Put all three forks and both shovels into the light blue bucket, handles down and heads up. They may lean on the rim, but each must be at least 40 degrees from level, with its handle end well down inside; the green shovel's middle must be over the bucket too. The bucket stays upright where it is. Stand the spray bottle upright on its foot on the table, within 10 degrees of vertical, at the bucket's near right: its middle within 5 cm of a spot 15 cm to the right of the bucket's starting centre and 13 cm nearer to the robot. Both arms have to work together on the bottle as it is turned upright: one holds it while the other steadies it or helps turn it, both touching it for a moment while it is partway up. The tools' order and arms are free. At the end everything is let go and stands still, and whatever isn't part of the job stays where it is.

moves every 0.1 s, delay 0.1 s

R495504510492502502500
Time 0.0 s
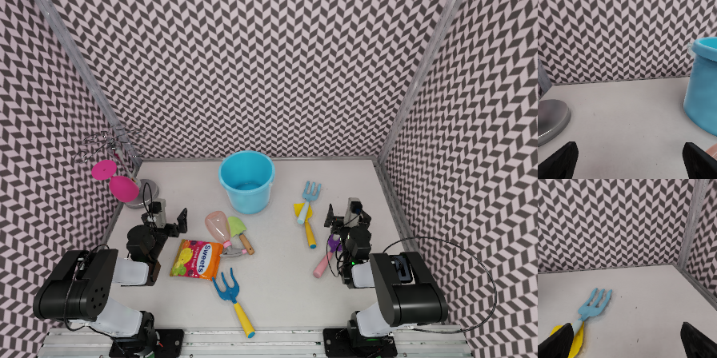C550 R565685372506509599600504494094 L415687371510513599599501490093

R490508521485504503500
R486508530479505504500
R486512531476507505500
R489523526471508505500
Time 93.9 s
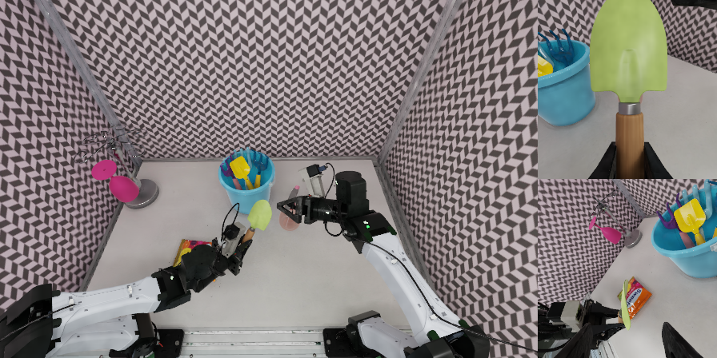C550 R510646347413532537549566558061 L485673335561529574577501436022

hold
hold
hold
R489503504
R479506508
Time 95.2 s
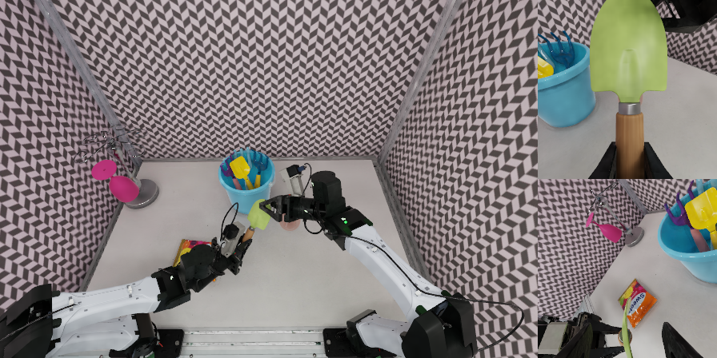C550 R497651350413534535549567557061 L485673335561528574577501436022

R490500510
R490500510
R489502510
R492502509
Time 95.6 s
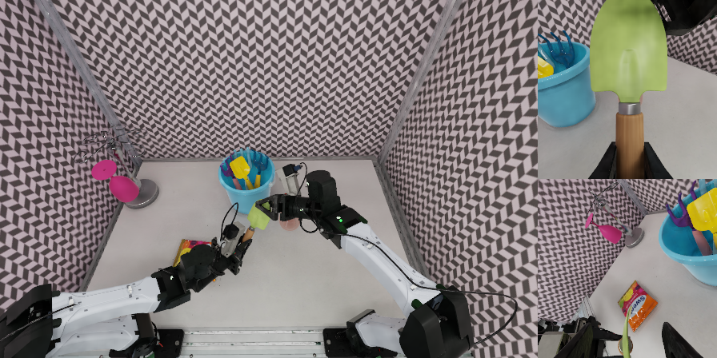C550 R495651352413534535549566557061 L485673335561528574577501436022

R494501507502501501493
R497500506502501501493
R497500506502500501486
R497500505502500501486
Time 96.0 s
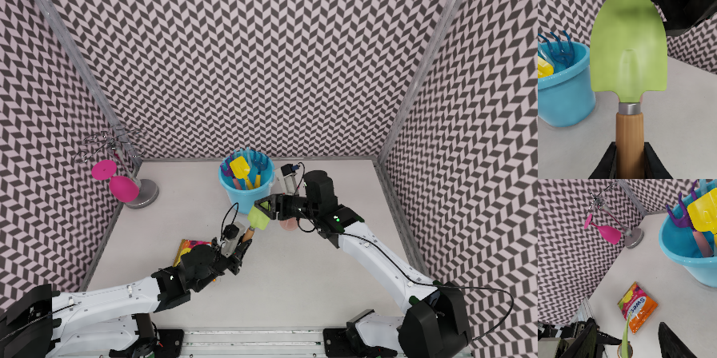C550 R494651352413534536549566557050 L485673335561528574577501436022

R497500505502500501486
R498501504501500501486
R498501503501500500486
R499501501500500500486
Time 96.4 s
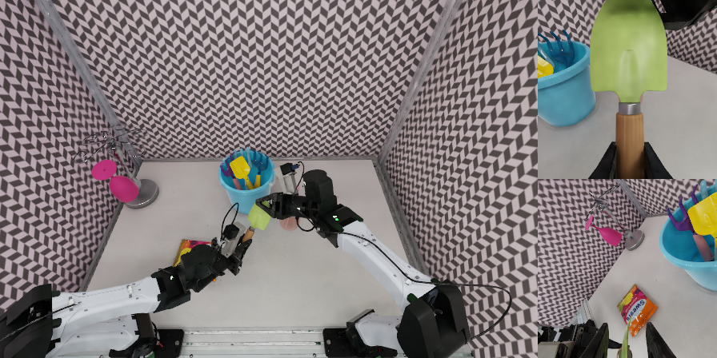C550 R493651353413532536548566558028 L485673335561528574577501436022

R500502500500500500486
R500501500500500500487
R500501499500500500489
R500502499499500499492
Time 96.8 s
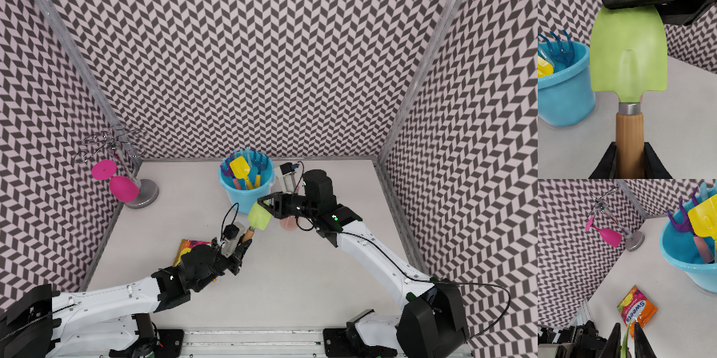C550 R493651354413532536548566558007 L485673335561528574577501436022

R500502499499500499494
R500502499499500499495
R500502499499500499495
R500502499499500499495
R500502499
R500502499
R501502499
R500502499
hold
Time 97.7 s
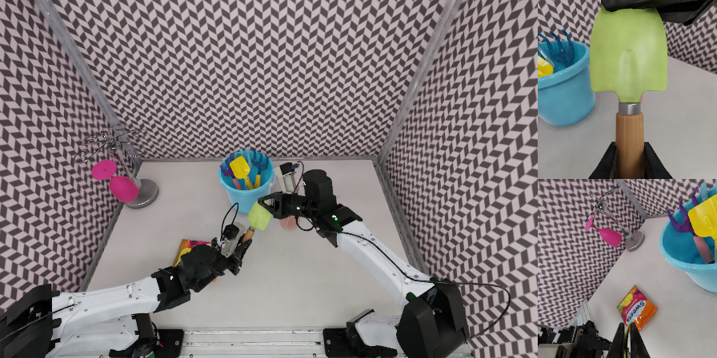C550 R493651354413532537548566558006 L485673335561528574577500436022

hold
hold
hold
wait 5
L500499500500500500529
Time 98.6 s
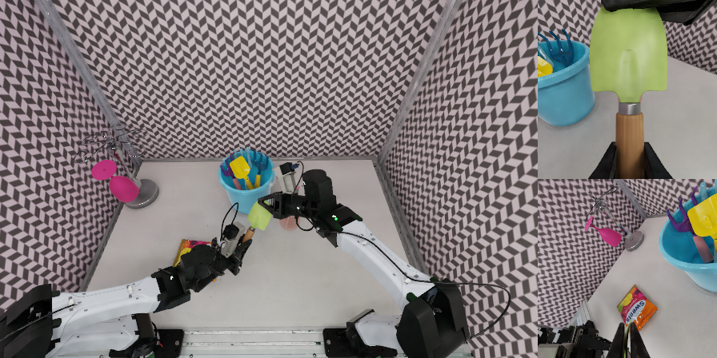C550 R493651354413532537549566558006 L485673335562528573577500436022

L500499500500500500529
L500499500500500500519
R501495502503500502495
R501493503503500502495
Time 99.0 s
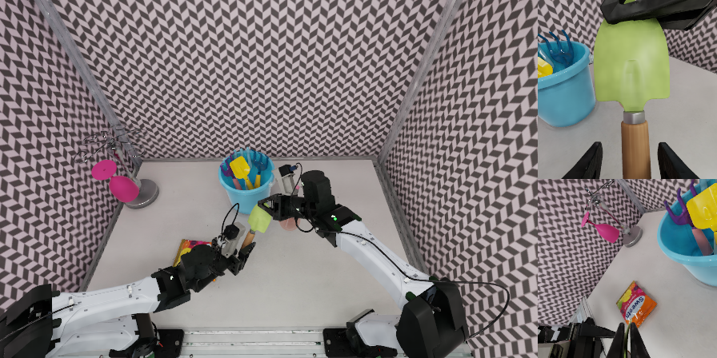C550 R493653353413535535550566556006 L485673335562528573576501435050

R501493503503500502495
R501493502503500502495 L492496490
R500494502503500502495 L483493480
R495482506506503495495 L473490481498497500500
R491472511509506488495 L467495486497495503500
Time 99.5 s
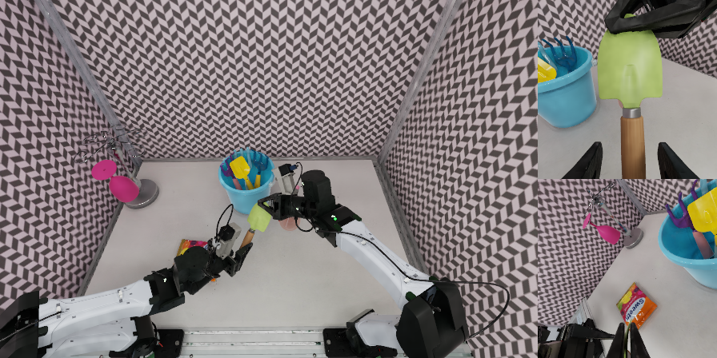C550 R493652353413534536549566557006 L482669332563525574576500435050

R489462516512509482495 L464505503494492506500
R489464517512511478495 L464511514492491508500
R494477518509513474495 L465510524491490507500
R497486518507515472495 L471503524492492505500
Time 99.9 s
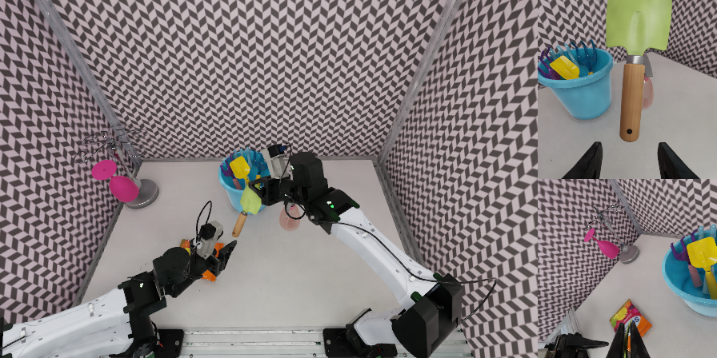C550 R486634358419535547559549564006 L470666333555527579582501442050

R499489518506515471495 L475497523493494503500
R501487517507516470495 L477494522494494502500
R502486520508516472495 L477494523495495502500
R503487522508515473495 L478495523495495503500
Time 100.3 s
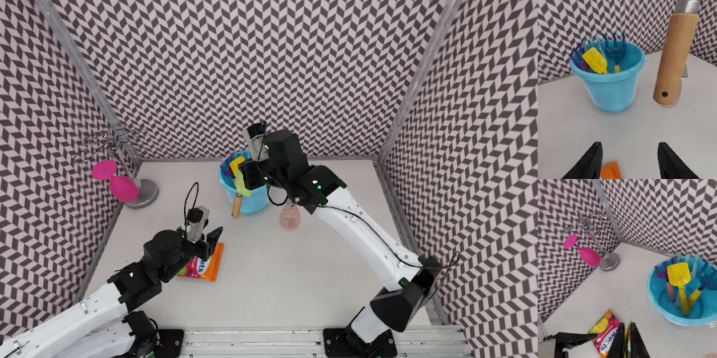C550 R480621364435544562575525561006 L458663343543533584589499454050

R504493528508514477495 L478497524494495503500
R504497533508512481495 L479496524494496503500
R503506537507510486495 L479495525494496503500
R501508540507507490495 L478495525494495503500
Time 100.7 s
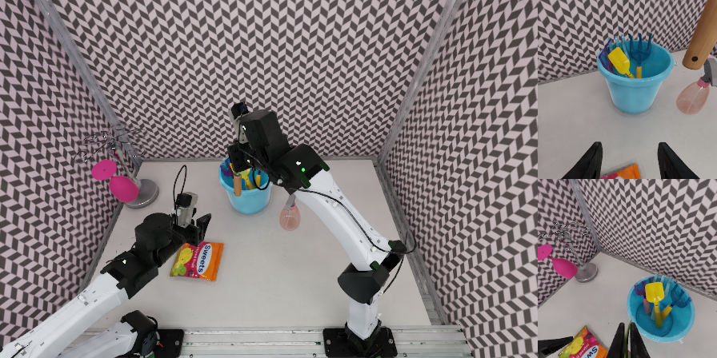C550 R477614374448544573583507555006 L448661352534537586593499464050

R499513542506505494495 L478496525495495502500
R498514544506504497495 L478496525495495502500
R497517544505504499495 L478496526495495502500
R493518541505503501495 L478494527495495502500
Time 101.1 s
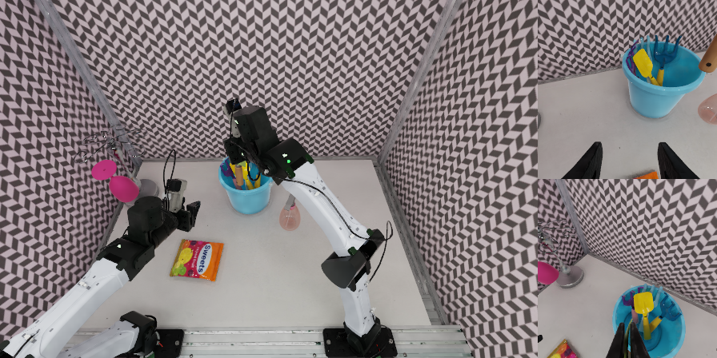C550 R475619385452543576585501553006 L440659360526541587596500472050

R491522535503502501495 L487496518496498501500
R492527531501501500495 L496500508497500501500
R492537527497500498495 L503503501497502501500
R492546525494500497495 L504503500498502501500
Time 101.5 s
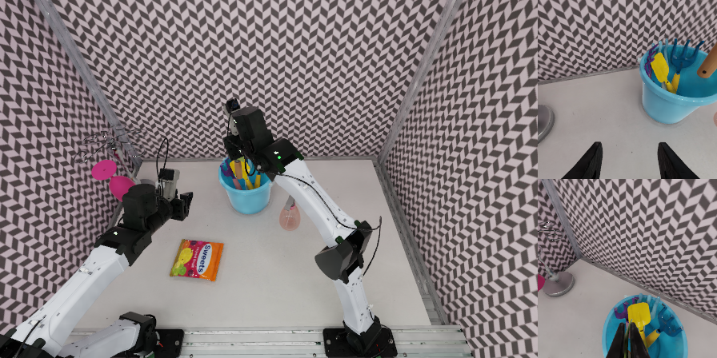C550 R473626395453541578586499552006 L435657365521544587597500477050

R492552522492501496495 L504501501
R493553519492501495495 L504500502
R494552517492501495495 L503500502
R495552517492501496495 L502501501
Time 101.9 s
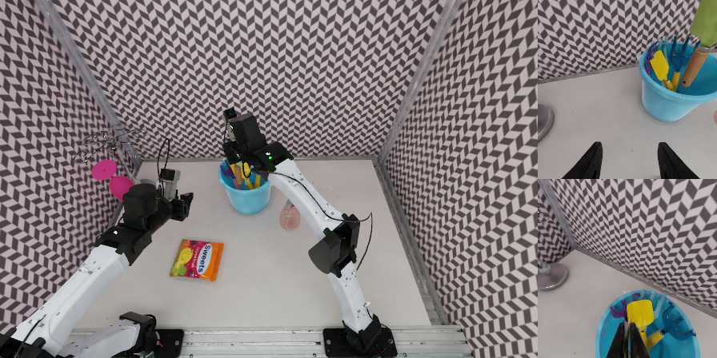C550 R470640400455549575585499552006 L435657365522544587597500476050

R496553517492501496495
R497554516492502496495
R497555515492502496495
R498555514492502496495
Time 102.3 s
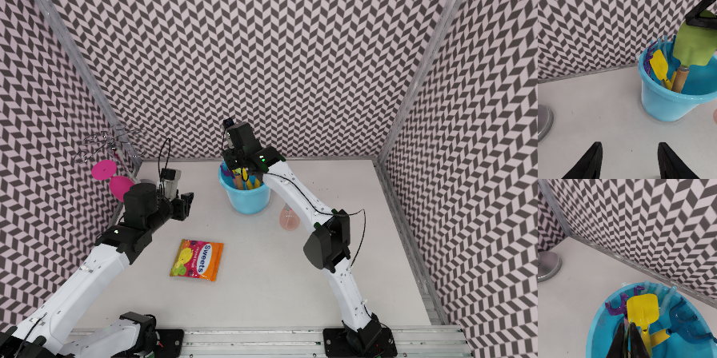C550 R468653404457555571585499552006 L435658365522545587597500475050

R499541510494501497495
R501539510495502498495
R501535509495502498495
R501535509496502499495
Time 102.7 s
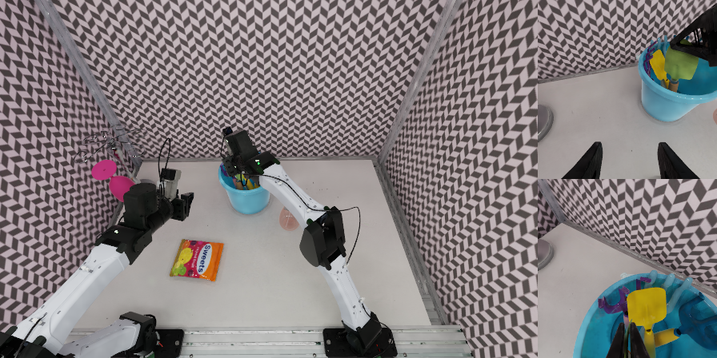C550 R467663406458559569585499553006 L435658365522545587597500475050

R501531508496502499495
R502529506496502499495
R502526506497502499495
R503525505497502499495
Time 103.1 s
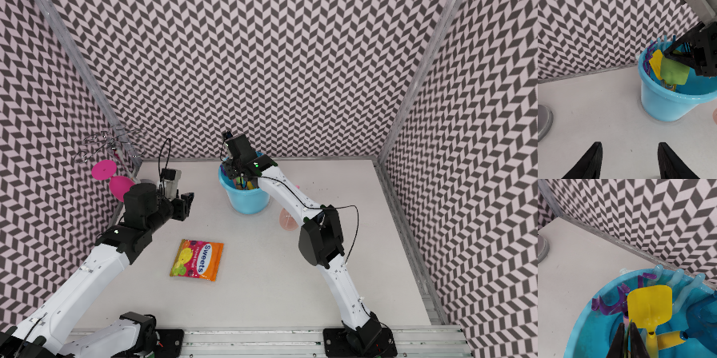C550 R466668407458560568585499553006 L435658365522545587597500475050

R504526504497502499495
R504525504497502499495
R504524504497502499495
R504519504498502500495
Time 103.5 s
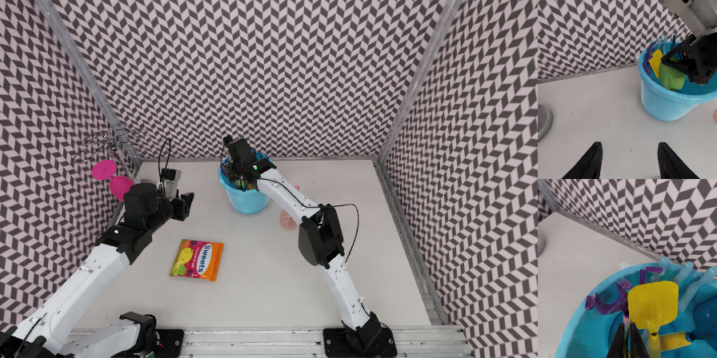C550 R466673407459561567585499553006 L435658365522545587597500475050

R504517504
R504516504497502500495
R505511503
R504509503
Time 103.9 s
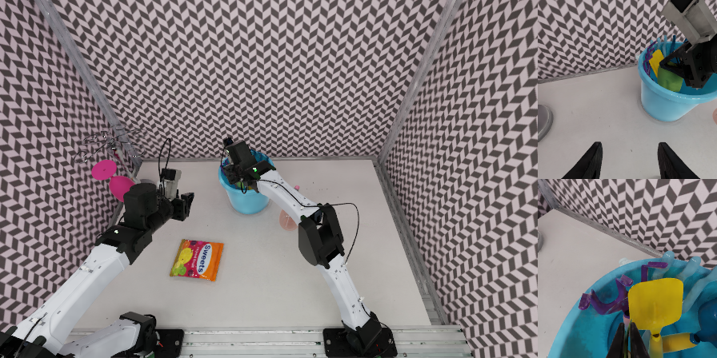C550 R466675408459562567585499553006 L435658365522545587597500475050

R504508503
R504509503
R504509503
R504509503
R503508502
R502507501
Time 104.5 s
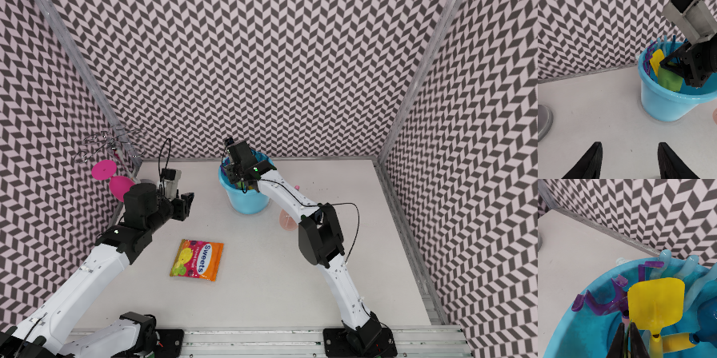C550 R467676408459562567585500552006 L435658365522545587597500475050

R501503500
hold
hold
hold
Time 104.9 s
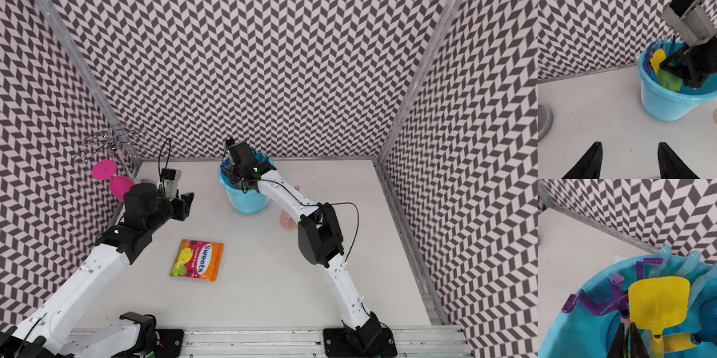C550 R467677409460563567586500552006 L435658365522545587597500475050

R500500499500500499523
R500500499500500499523
R500500499500500499517
hold
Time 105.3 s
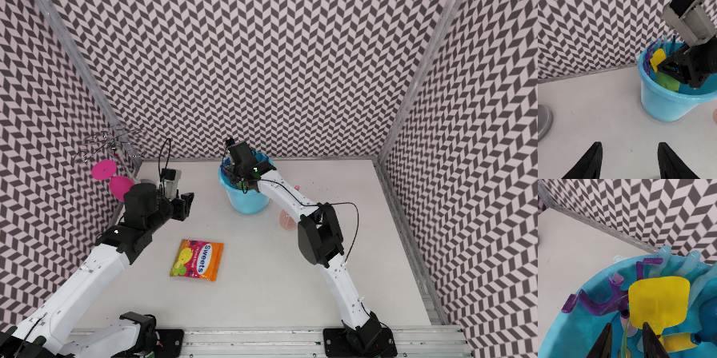C550 R467677409460563567586500552028 L435658365522545587597500475050

hold
hold
R502488495
R505477492
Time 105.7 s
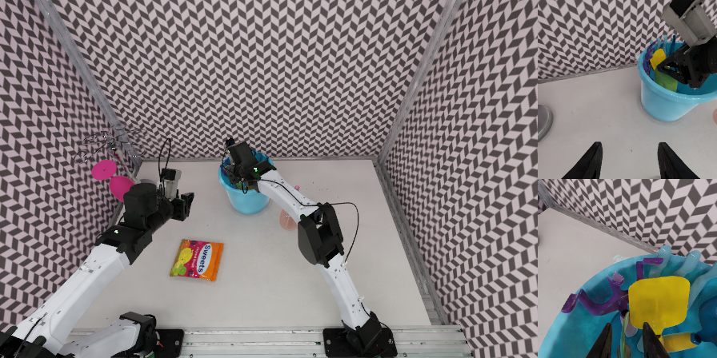C550 R467677408460563567586500552028 L435658365522545587597500475050

R511465481
R517456472
R523451463501500500500
R525448459501500501500
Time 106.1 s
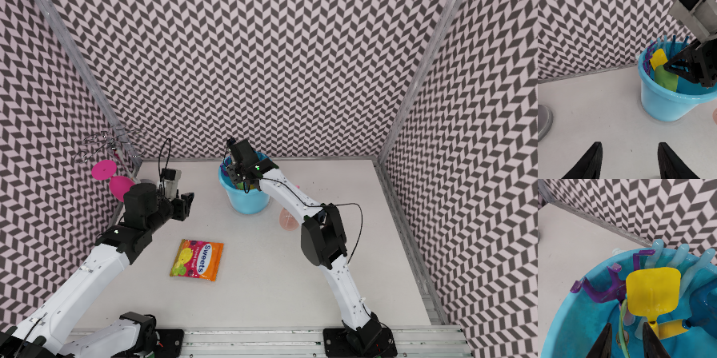C550 R471672403461565565586500551028 L435658365522545587597500475050

R523456458500500500500
R521469458498500499500
R521482456495500497500
R522489455493500496500
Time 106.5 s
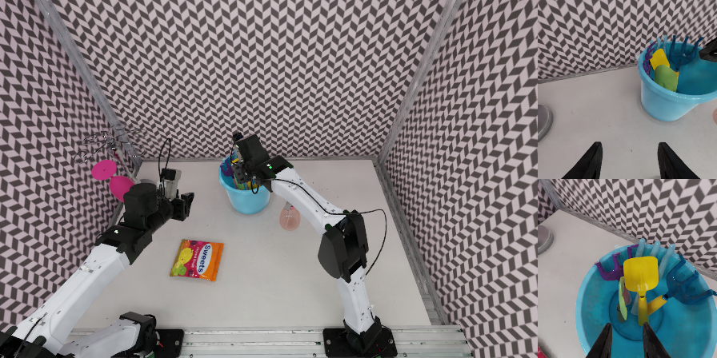C550 R478660393461565565586500551028 L435658365522545587597500475050

R525490455493500496500
R527489455493500496500
R530488456494500497500
R531488457494500497500
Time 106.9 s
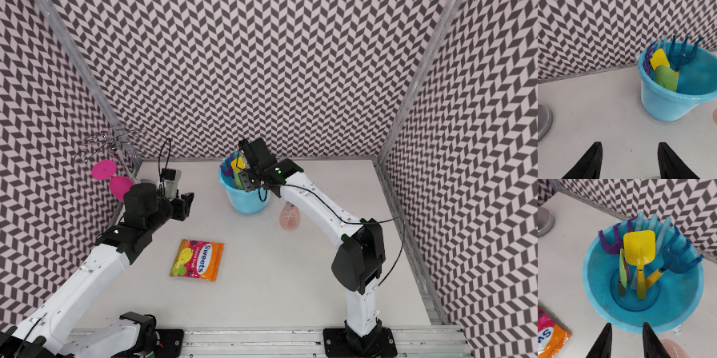C550 R486658381464571560586499551028 L435658365522545587597500475050

R532489459495500498500
R533489461496500498500
R536489463497500499500
R536489465
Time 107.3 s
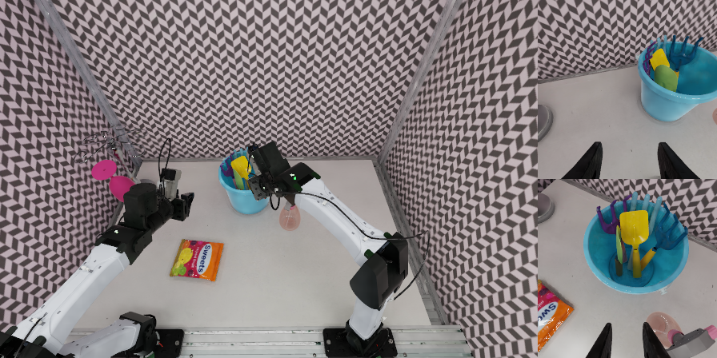C550 R493655372466574558586499551028 L435658365522545587597500475050

R536489469
R533490473
R527493477
R517498482
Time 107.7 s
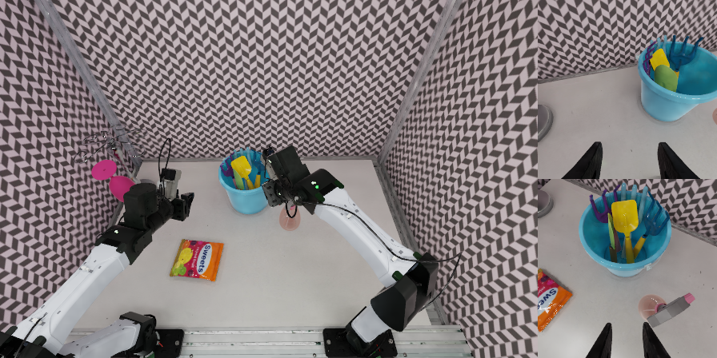C550 R504650364467574559587500549028 L435658365522545587597500475050

R514500484498498499500
R513500485498498499500
R515499484
R515497485
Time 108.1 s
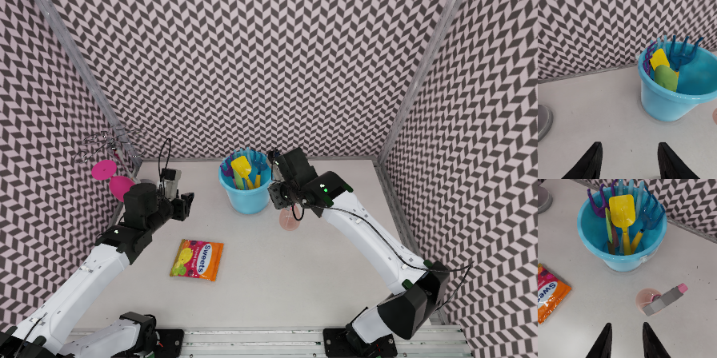C550 R507650362467575558587500550028 L435658365522545587597500475050

R513497485
R512498486
R512500486
R512500487
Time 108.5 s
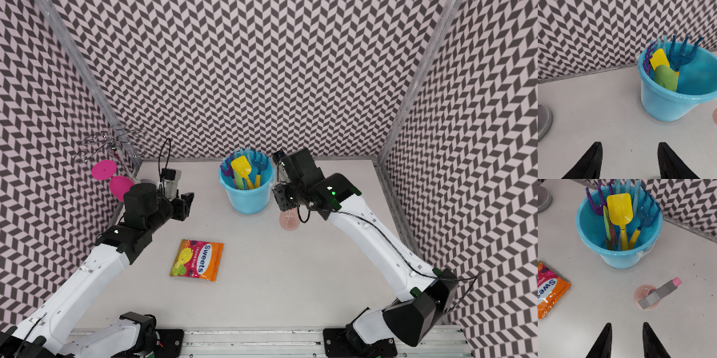C550 R510649360467575558587500550028 L435658365522545587597500475050

R509499489
R506500490
R505501491
R504501491
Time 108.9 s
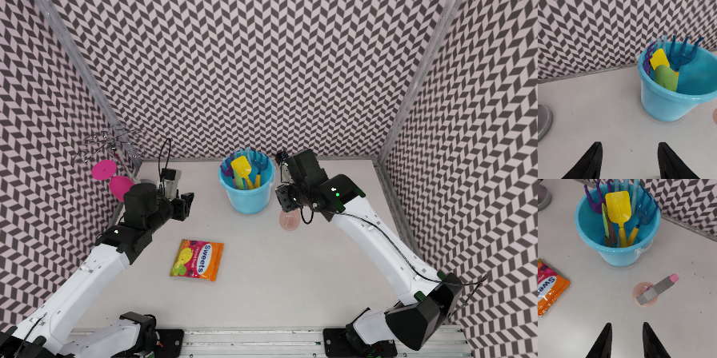C550 R511649359467575558587500550028 L435658365522545587597500475050

R504501492
R504500492
R504499493
R502499496
R501501498
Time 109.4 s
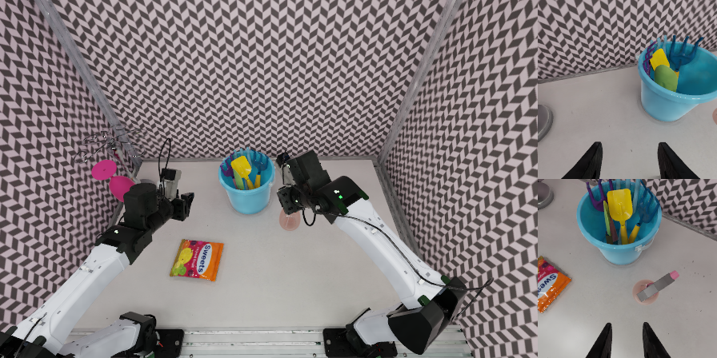C550 R512648357466575557586500551028 L435658365522545587597500475050

R500502500
R500502500
hold
hold
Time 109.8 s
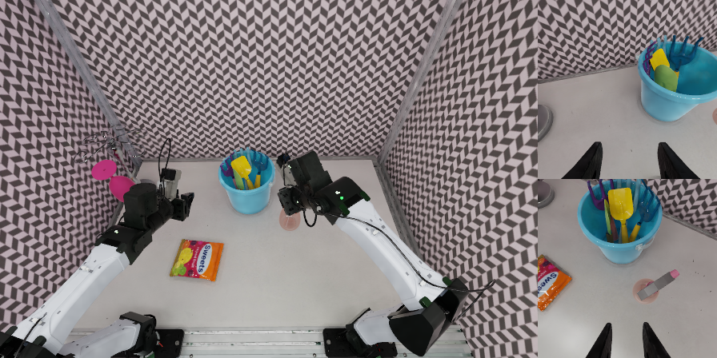C550 R512649357466575557586500551028 L435658365522545587597500475050

hold
hold
hold
hold
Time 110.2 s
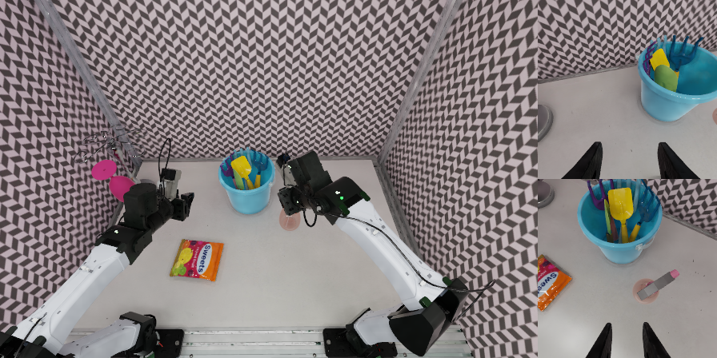C550 R512649357466575557586500551028 L435658365522545587597500475050

hold
hold
hold
hold
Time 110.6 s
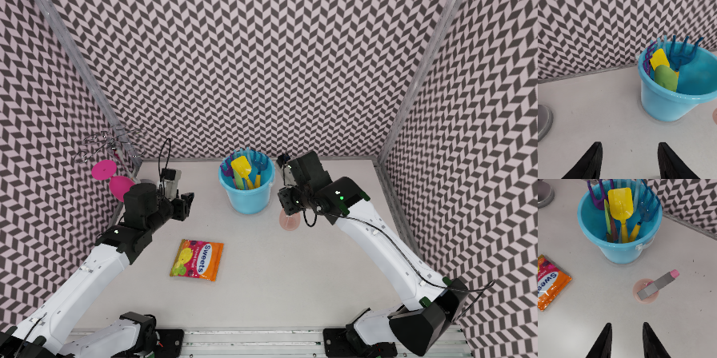C550 R512649357466575557586500551028 L435658365522545587597500475050

hold
hold
hold
hold
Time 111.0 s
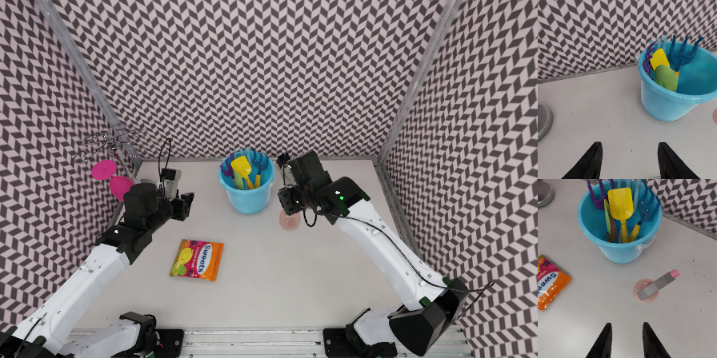C550 R512649357466575557586500551028 L435658365522545587597500475050

done
